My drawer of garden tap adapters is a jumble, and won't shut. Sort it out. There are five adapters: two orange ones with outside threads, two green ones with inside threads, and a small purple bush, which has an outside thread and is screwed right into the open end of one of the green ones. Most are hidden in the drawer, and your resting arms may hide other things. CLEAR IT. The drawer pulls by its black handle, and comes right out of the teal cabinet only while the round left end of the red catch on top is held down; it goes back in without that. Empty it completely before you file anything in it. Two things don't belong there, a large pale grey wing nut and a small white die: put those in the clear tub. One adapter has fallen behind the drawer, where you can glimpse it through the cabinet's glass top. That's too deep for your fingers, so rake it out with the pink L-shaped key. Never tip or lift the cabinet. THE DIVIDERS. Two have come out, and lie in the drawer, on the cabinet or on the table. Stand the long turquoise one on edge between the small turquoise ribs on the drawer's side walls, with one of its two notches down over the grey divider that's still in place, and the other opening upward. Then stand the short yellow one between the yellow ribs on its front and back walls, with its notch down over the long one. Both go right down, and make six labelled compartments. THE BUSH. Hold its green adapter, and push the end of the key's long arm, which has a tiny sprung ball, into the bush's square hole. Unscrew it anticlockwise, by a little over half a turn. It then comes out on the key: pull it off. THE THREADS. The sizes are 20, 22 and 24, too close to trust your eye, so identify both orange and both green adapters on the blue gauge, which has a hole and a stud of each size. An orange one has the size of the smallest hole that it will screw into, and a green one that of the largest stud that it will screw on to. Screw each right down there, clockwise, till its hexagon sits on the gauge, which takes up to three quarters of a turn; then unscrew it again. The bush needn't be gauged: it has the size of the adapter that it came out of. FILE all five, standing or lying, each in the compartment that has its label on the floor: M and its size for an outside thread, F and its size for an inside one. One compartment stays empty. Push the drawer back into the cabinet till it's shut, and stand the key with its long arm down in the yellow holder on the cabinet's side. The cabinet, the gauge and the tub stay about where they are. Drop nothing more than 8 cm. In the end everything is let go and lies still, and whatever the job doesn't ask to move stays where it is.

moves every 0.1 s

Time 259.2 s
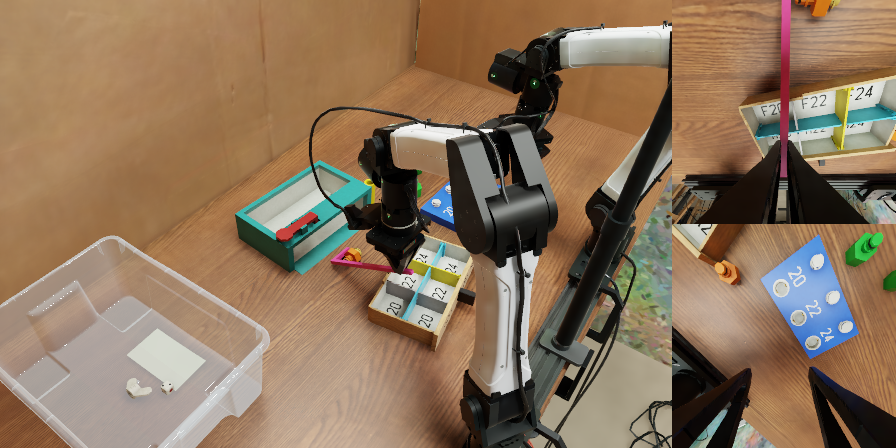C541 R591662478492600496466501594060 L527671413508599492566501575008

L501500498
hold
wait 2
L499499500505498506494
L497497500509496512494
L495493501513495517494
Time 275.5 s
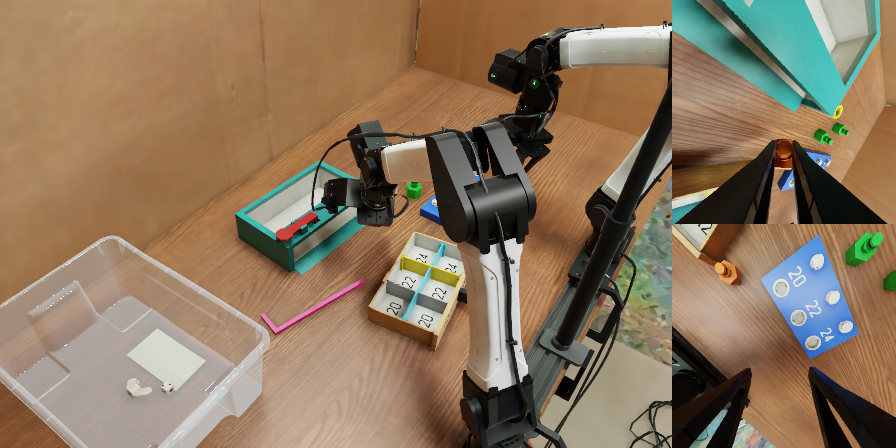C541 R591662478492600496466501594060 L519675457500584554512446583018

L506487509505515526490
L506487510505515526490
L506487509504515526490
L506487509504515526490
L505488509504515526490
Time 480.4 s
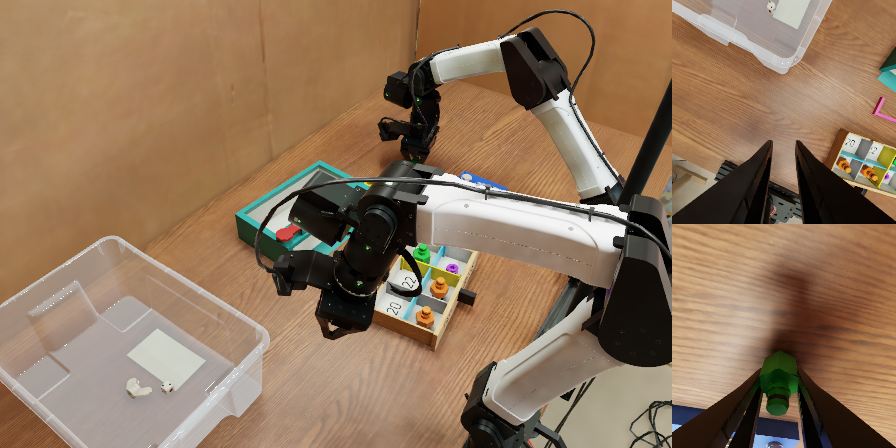C541 R549691520500600499540501592032 L497648364473596505519500598025

R497450502500493499490
R496434502502486502490
R495431503505480505490
R507452488503475503490
R513471478502473502490
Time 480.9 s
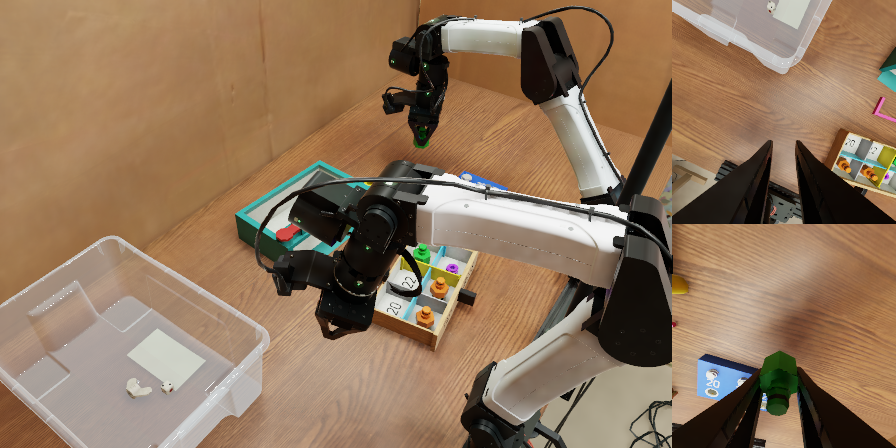C541 R552669517500600499525501597032 L497648364473596505519500598025

R521490467500473500490
R522502462499473499490
R517505468499478498490
R516504468499478499490
R517504467500478500490
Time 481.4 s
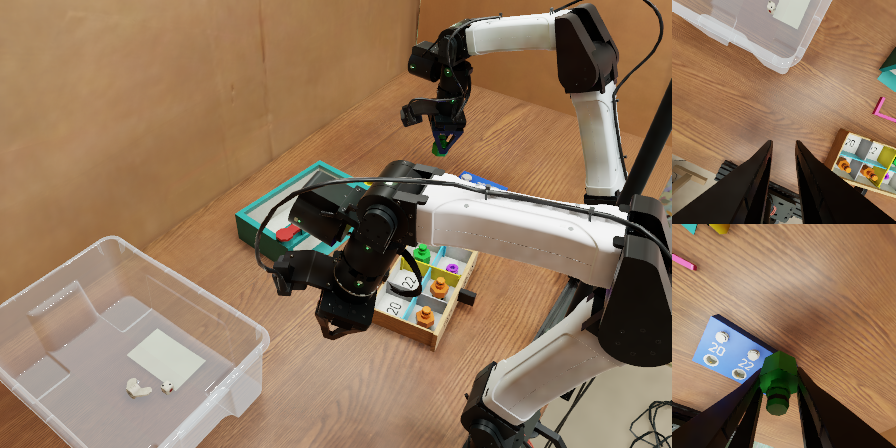C541 R561668504500600500499500600032 L497648364473596505519500598025

R517503470499480499490
R514507473499481499490
R510512478499482499490
R511515477498483498490
R508513481499485499490
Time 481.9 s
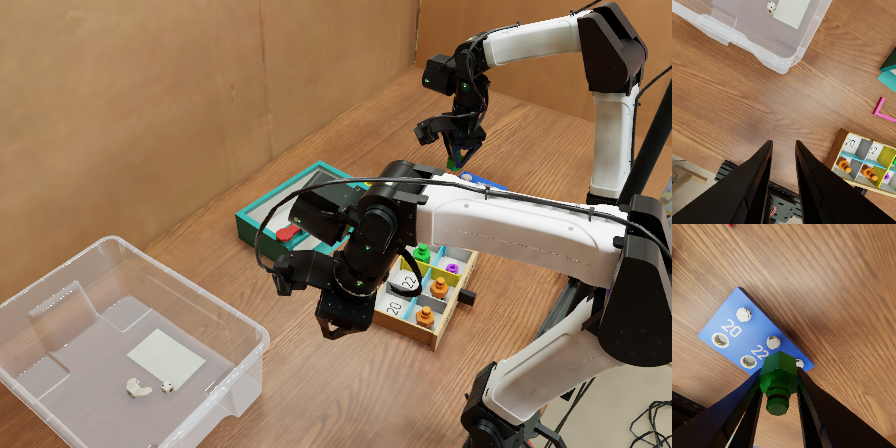C541 R567671495500600500480500598032 L497648364473596505519500598025

R504513488499489499490
R502513493499492499490
R500513495499494499490
R501514494498495499490
R501514494498496499490
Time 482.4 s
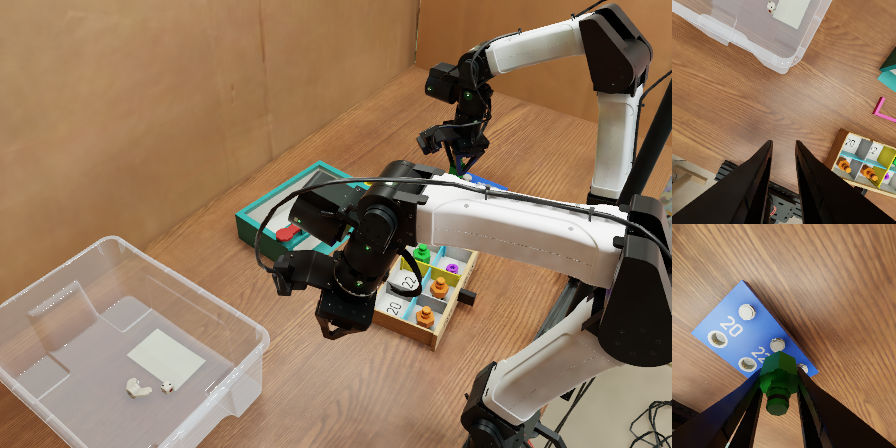C541 R567674493499600501474499597032 L497648364473596505519500598025

R501514494498496498490
R501514495498496498490
R500511495498496498490
R500510495498496498490
R500509495498497498490
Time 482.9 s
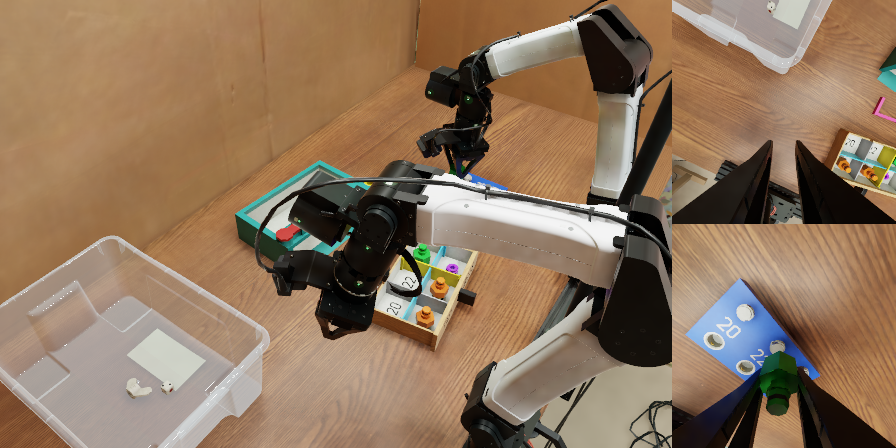C541 R568676493499600501474499596032 L497648364473596505519500598025

R501509495498497498490
R501509495498497498490
R500508495498497498490
R500507496498497498490
R500506497498498498490
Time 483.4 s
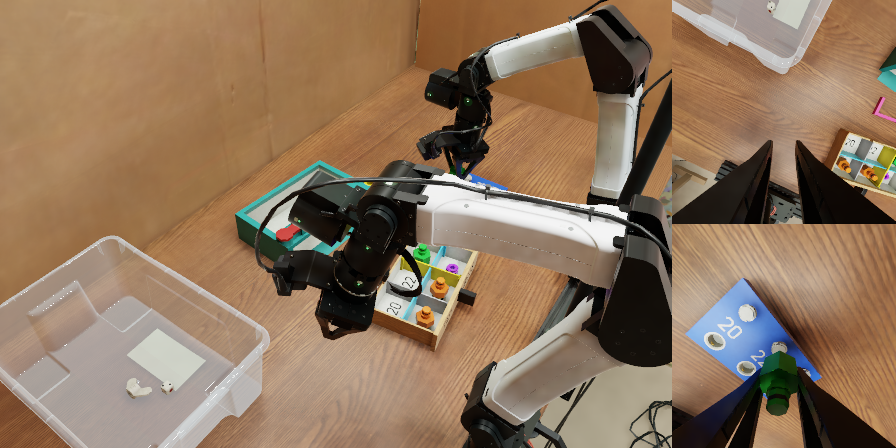C541 R568677492499600501472499596032 L497648364473596505519500598025

R501506498
R501504499
hold
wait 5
R499503500
R499506500
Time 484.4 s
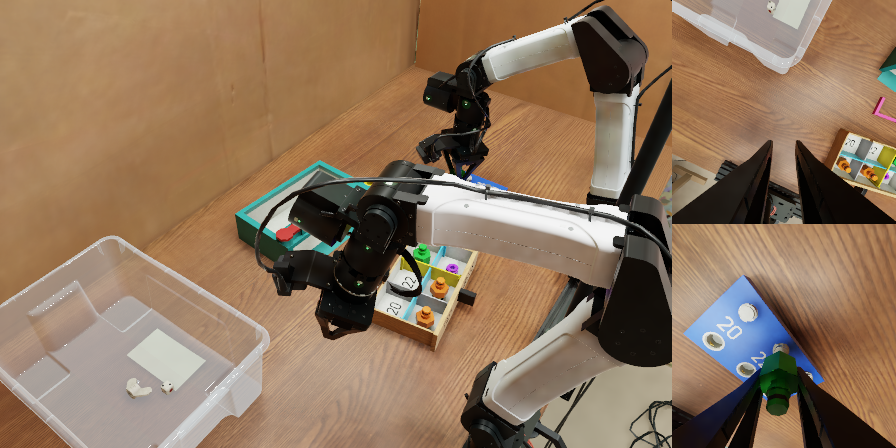C541 R568679492501600500471501596032 L497648364473596505519500598025

R500508499
R501510498
R501510498
R500510498
R500507498
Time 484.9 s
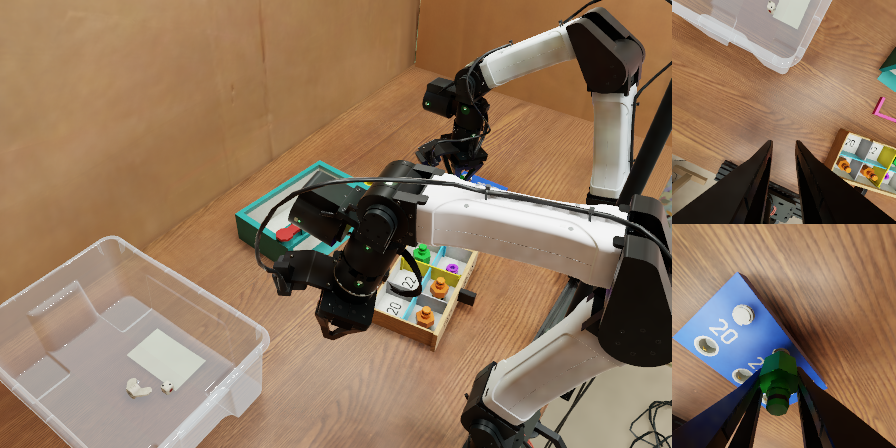C541 R568682492501600499471501596032 L497648364473596505519500598025

R500505498
R500502499
hold
R500502499
hold
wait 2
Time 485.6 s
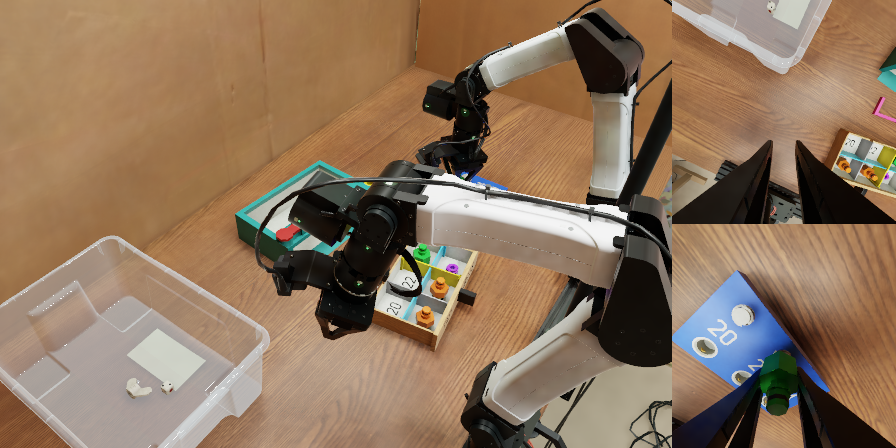C541 R568683492501600499471501596032 L497648364473596505519500598025

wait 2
R499501499500493500490
R497503499500486500490
R498504499500479500490
R499504500500476500490
R500503500500474500490
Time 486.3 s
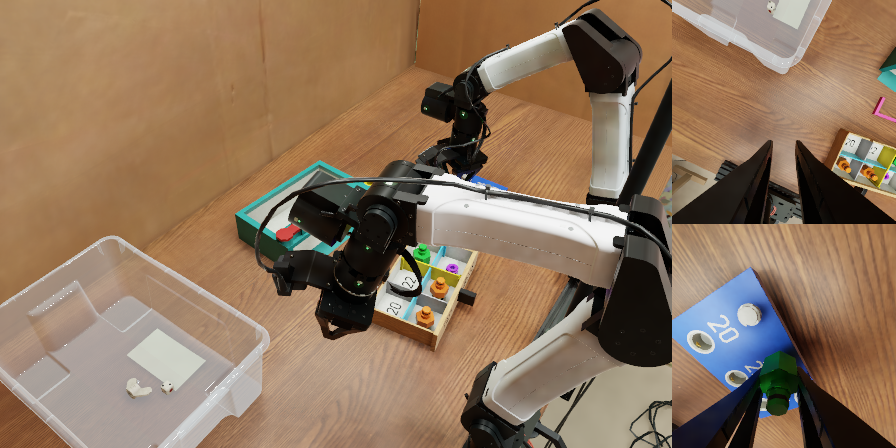C541 R567684492501600500454501589032 L497648364473596505519500598025

R500503500500473500490
R501503500500473499490
R501504500500472499490
R500504500500472500490
R500505500500472500490
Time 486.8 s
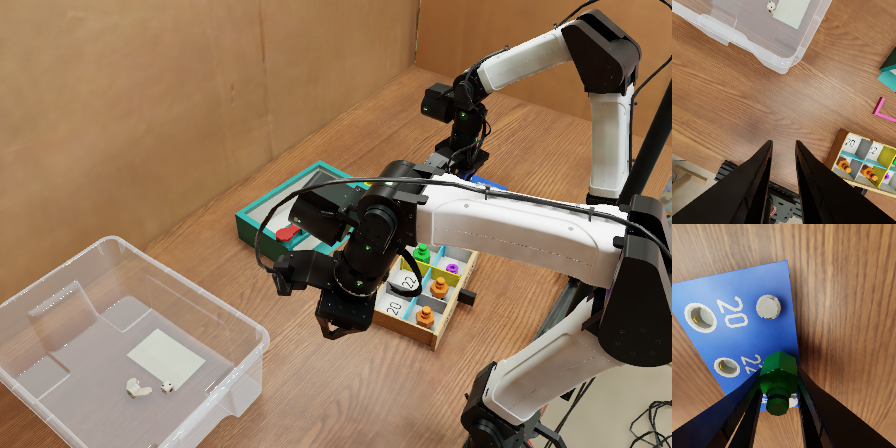C541 R567684492501600501429500570032 L497648364473596505519500598025

R500505499499472500490
R500504498499472500490
R500503497498473500490
R500502497498473500490
R500502497498472499490
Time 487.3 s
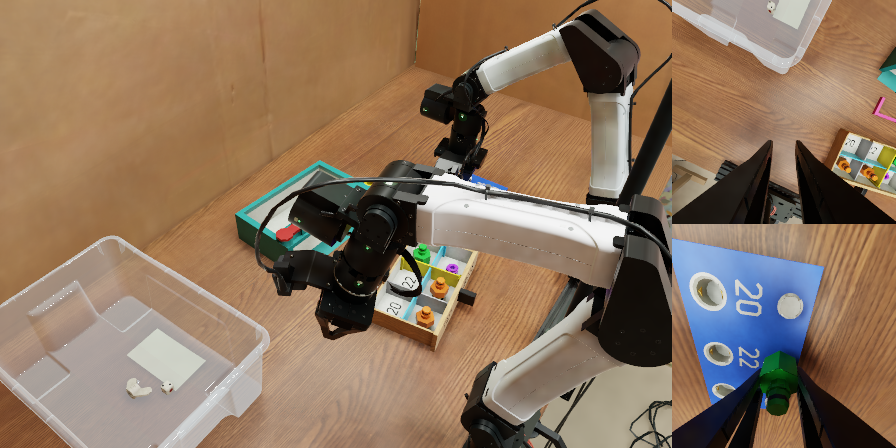C541 R567685492501600502411500545032 L497648364473596505519500598025

R500502497498472499490
R500502497498487500490
R500502498498502500490
R500502497498506500490
R500502497498506500490
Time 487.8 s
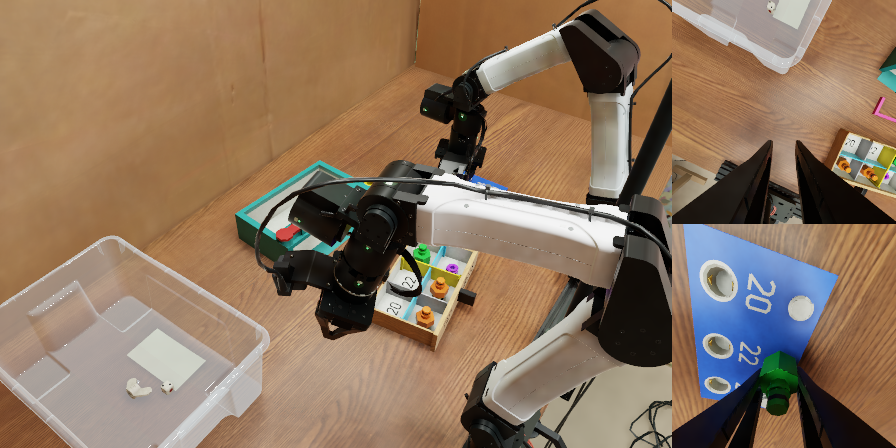C541 R567685492501600502406500535032 L497648364473596505519500598025

R501502497498504500490
R501502497498503500490
R501502497
R501502497
R501502497
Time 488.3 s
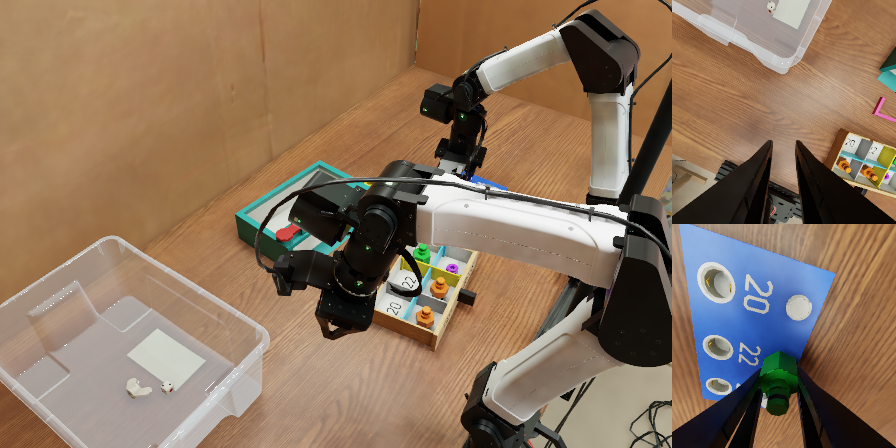C541 R567685492501600502407500537032 L497648364473596505519500598025

R500502497
R500502497
R500502497498507500490
R500503497498514500490
R500503498498536501490
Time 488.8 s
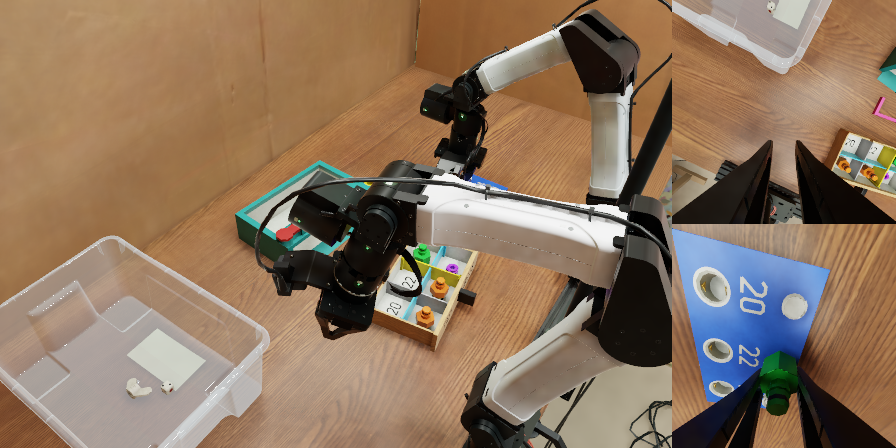C541 R567685492501600502411500546032 L497648364473596505519500598025

R500502498498556501490
R500502497498570501490
R500502497498578501490
R500503498498565501490
R499503498498550501490
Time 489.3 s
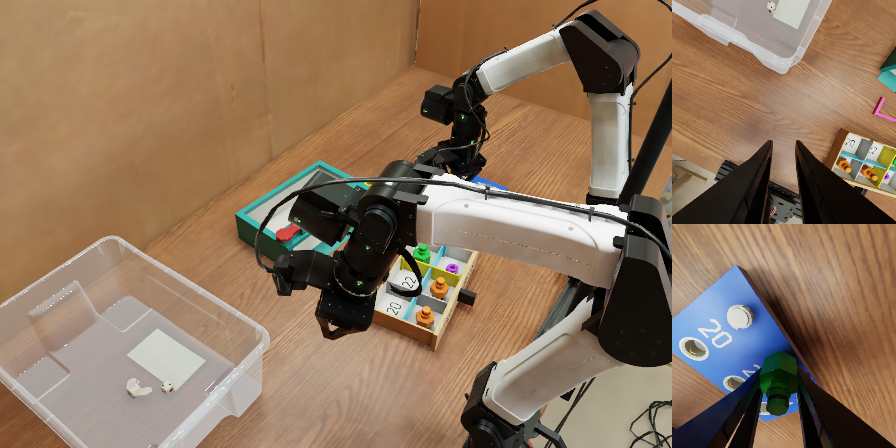C541 R567685492502600500469500595032 L497648364473596505519500598025

R499503498499554501490
R499503499499565501490
R499502499499575501490
R499502499499579501490
R499503500500565501490
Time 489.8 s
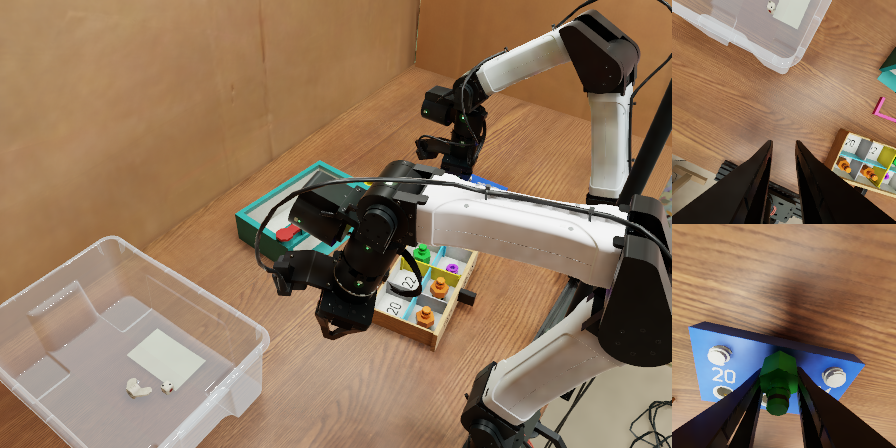C541 R568686492501600499540501592032 L497648364473596505519500598025

R499503500500551501490
R500503501500554500490
R500503501501564500490
R500502501501552500490
R501502501501534499490
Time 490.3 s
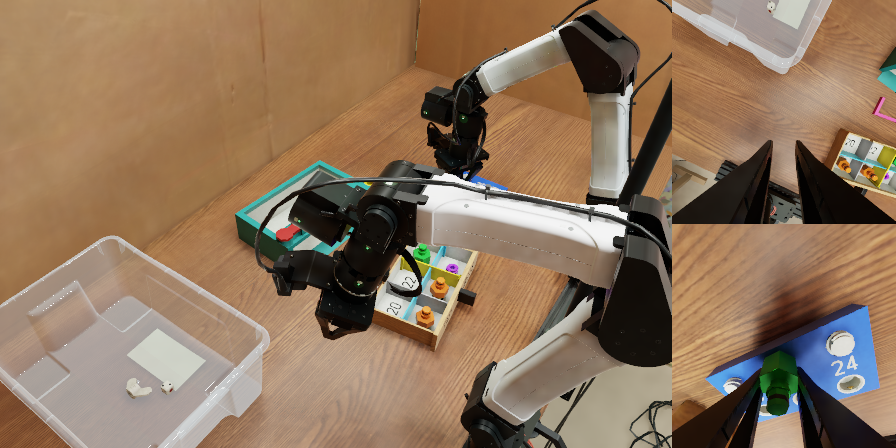C541 R568686491499600498592501540032 L497648364473596505519500598025

R501502502501525499490
R501502502501524499490
R501502502501525499490
R501502502501526499490
R501502502502526499490
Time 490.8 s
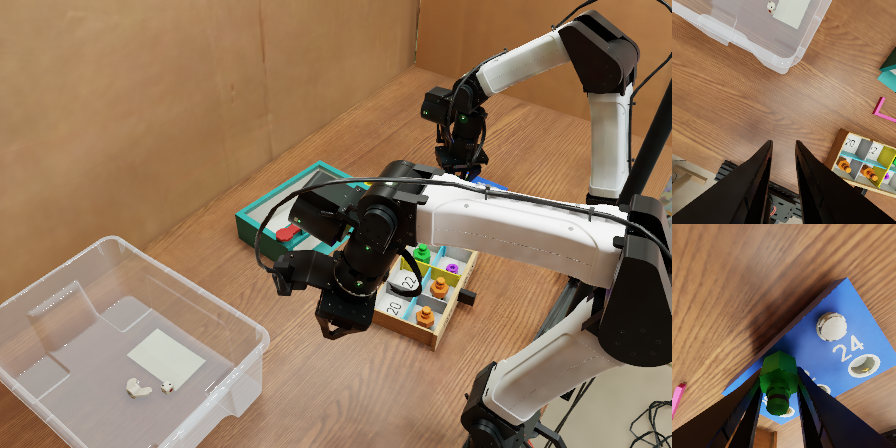C541 R567686491498600498600502510032 L497648364473596505519500598025

R502502502502526498490
R502502502502526498490
R502502502501526498490
R502502502501526499490
R502502502501526499490
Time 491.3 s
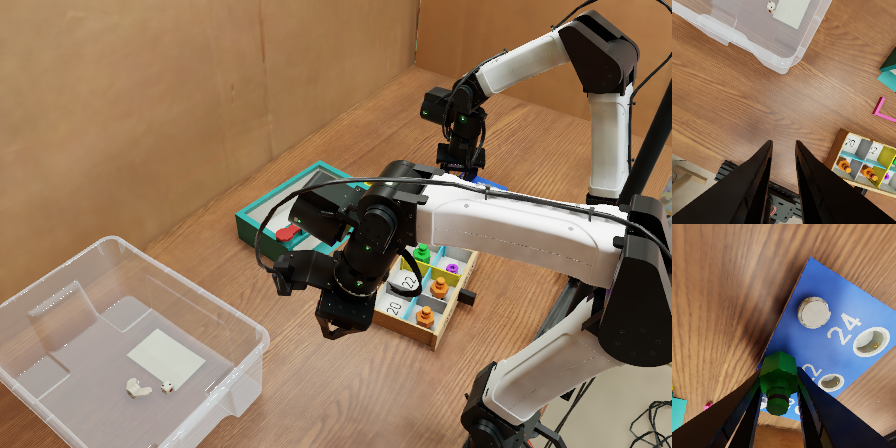C541 R567686491498600498597502477032 L497648364473596505519500598025

R502502502501526498490
R502502502501526498490
R502502502501526498490
R502502502501526498490
R502502502501526498490
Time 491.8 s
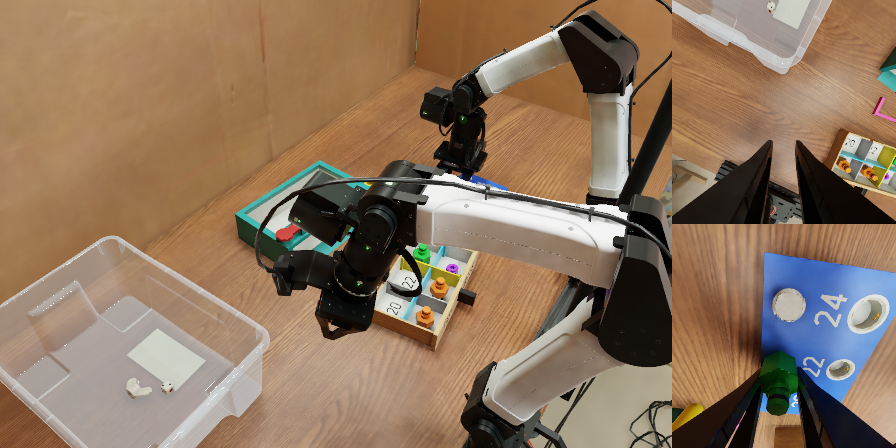C541 R567686491498600499587501450032 L497648364473596505519500598025

R502502502501526498490
R502502502501526498490
R502502502501526498490
R502502502501526498490
R502502502501526498490
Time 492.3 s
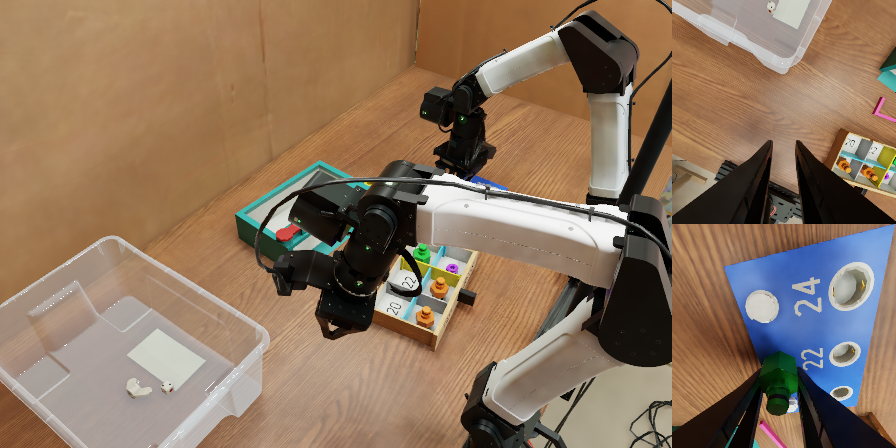C541 R567686491497600499567501426032 L497648364473596505519500598025

R502502502501527498490
R500500500500500500490
R500500500500500500490
hold
hold
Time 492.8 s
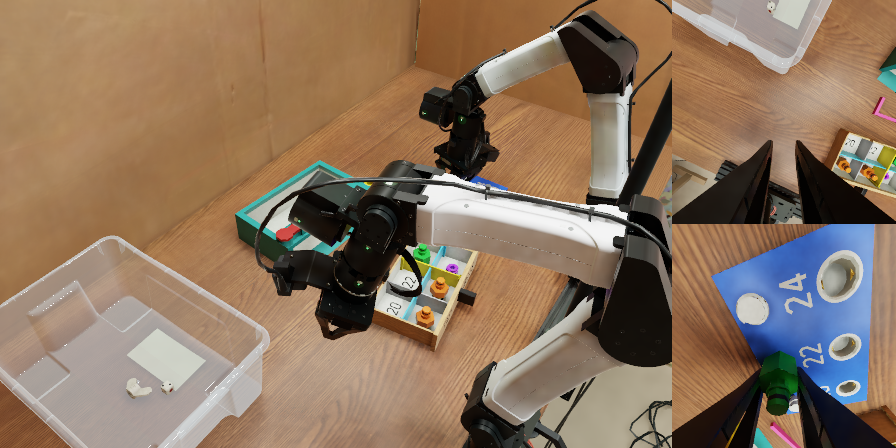C541 R567687491498600500557501418032 L497648364473596505519500598025

hold
R502500501500491499490
R504500502500484497490
R504500502500461497490
R503500502501442498490
R503500502501427498490
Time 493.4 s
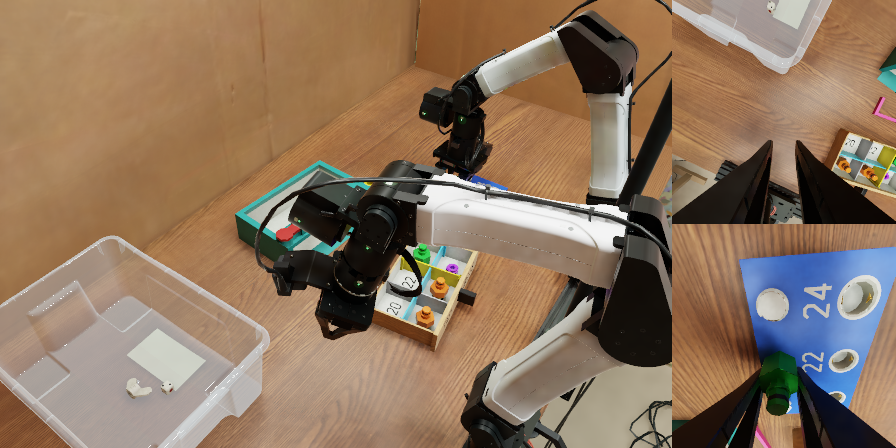C541 R567687491498600500576501435032 L497648364473596505519500598025

R503500502501420498490
R503499503501432499490
R502499502501446499490
R502499502501442499490
R502499503501432499490
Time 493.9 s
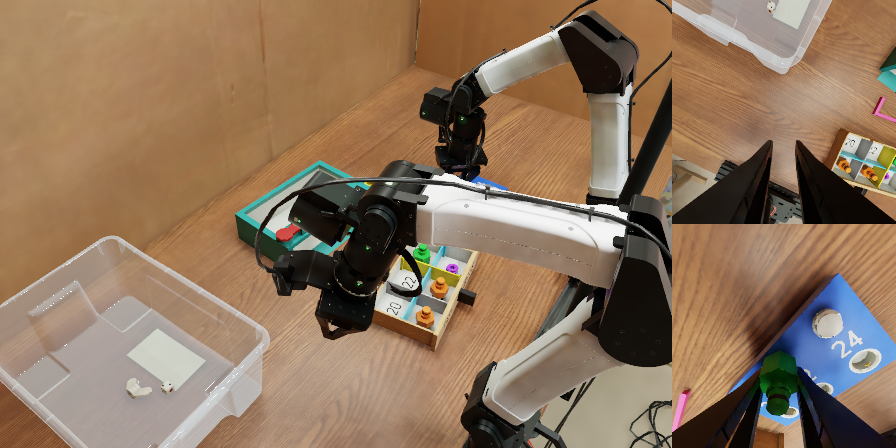C541 R567686491500600499600500506032 L497648364473596505519500598025

R501499502501422500490
R501500502500417500490
R502499501500431500490
R501499501499446500490
R501499501499442500490
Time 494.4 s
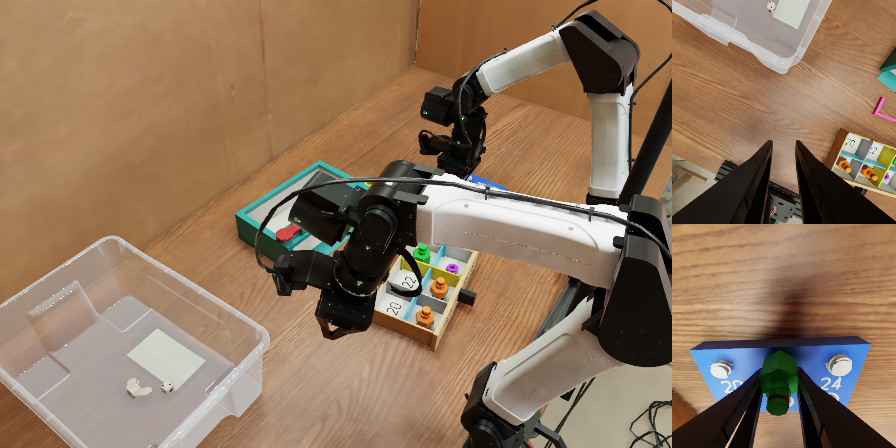C541 R568686492501600499559500581032 L497648364473596505519500598025

R500499501499432500490
R499499501500422500490
R499500501500417500490
R499499500499431500490
R500499500499445500490
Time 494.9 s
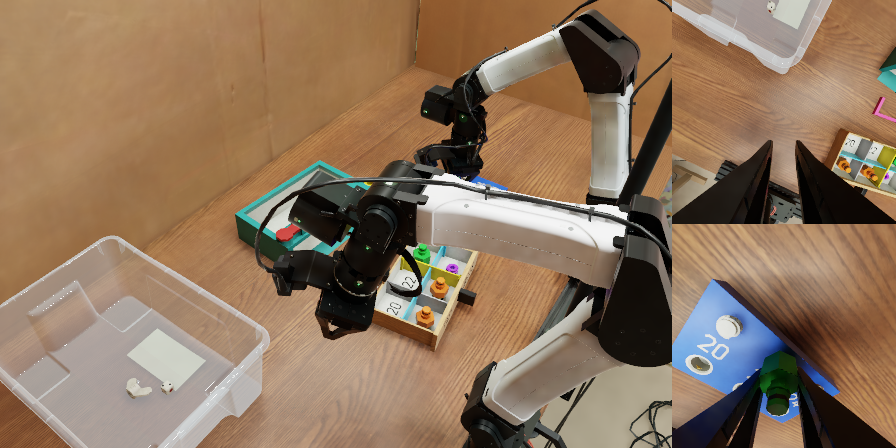C541 R568686492502600501480500598032 L497648364473596505519500598025

R499499500498441500490
R499499499498432500490
R499500499498428500490
R499500499498429500490
R499499498498449500490
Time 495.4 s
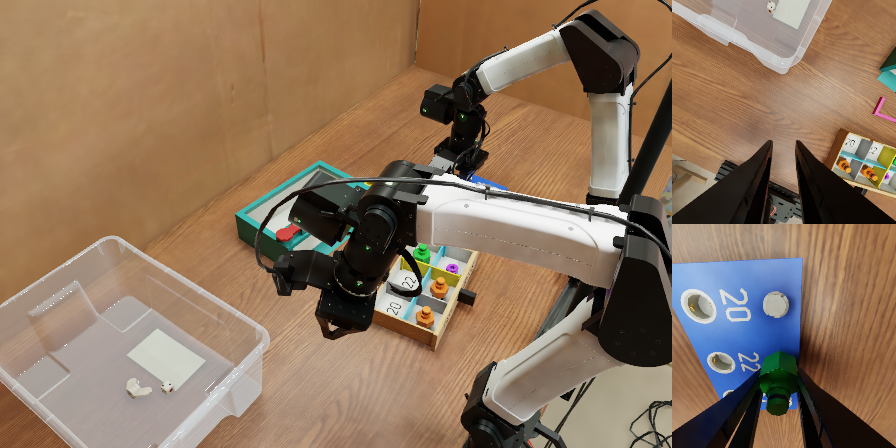C541 R567685492502600502423500563032 L497648364473596505519500598025

R499497498498467500490
R500496498497482500490
R500494498498490500490
R499494498498494500490
R499494498498495500490
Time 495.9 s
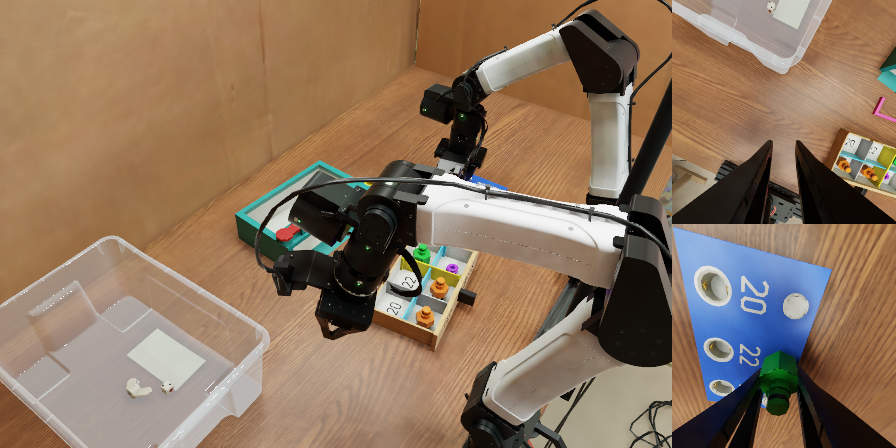C541 R567685492502600502409501542032 L497648364473596505519500598025

R499494498498496500490
R499494498498496500490
R499494498498497501490
R499494498498497501490
R499495499
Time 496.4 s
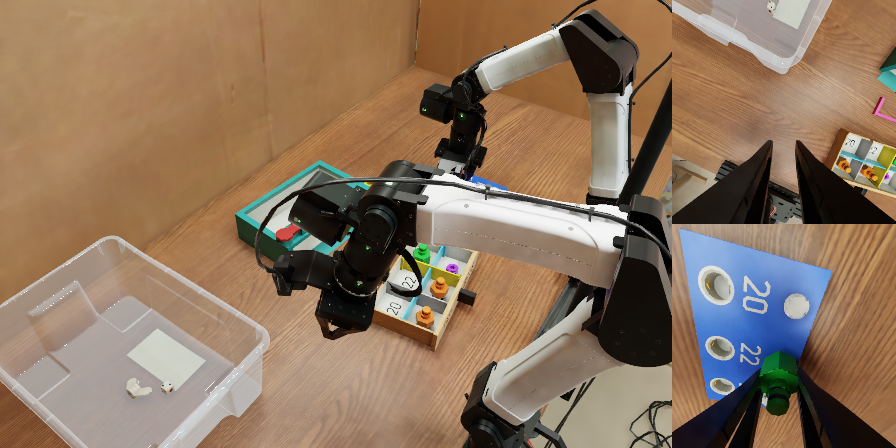C541 R567685492502600500408502540032 L497648364473596505519500598025

R499496499
R499497501
R499497502
R499498502
R499498501
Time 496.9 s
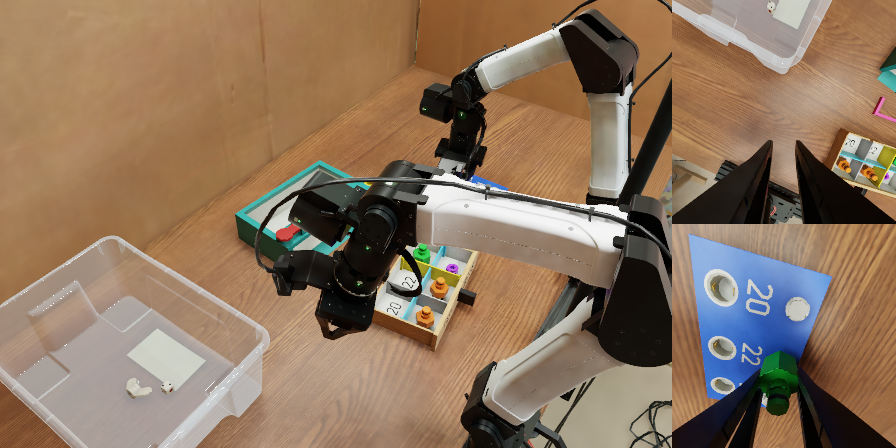C541 R567684491502600499408502538032 L497648364473596505519500598025

R499498501
R499498501
R499498501
R499498501
R499498501
R499498500
R499498500
R499498501
R499498501
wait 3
R502501503
R502501503
R502501503
R500483498502504498490
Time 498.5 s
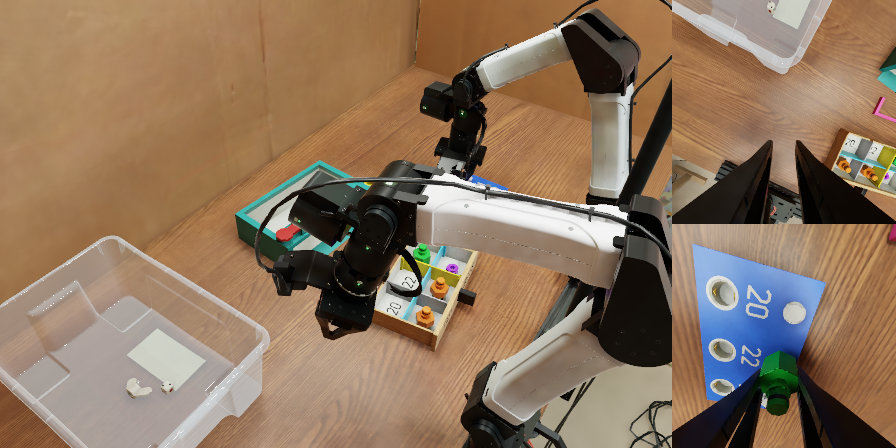C541 R567683490501600497408502539032 L497648364473596505519500598025

R498464494501509498490
R490458491503516500490
R481462489506521503490
R483480478504525502490
R486493472502527500490
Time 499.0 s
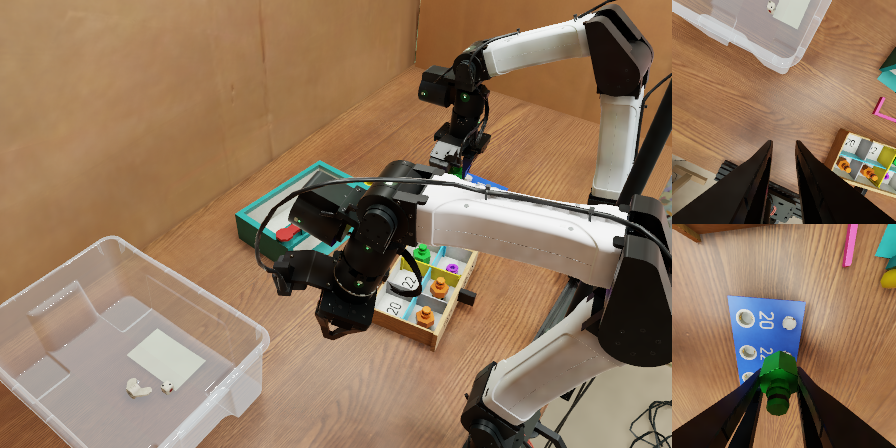C541 R564671483501600499417501556032 L497648364473596505519500598025

R485499469501529499490
R486502466501530499490
R486503465500531498490
R486502466500531498490
R486502467501532498490
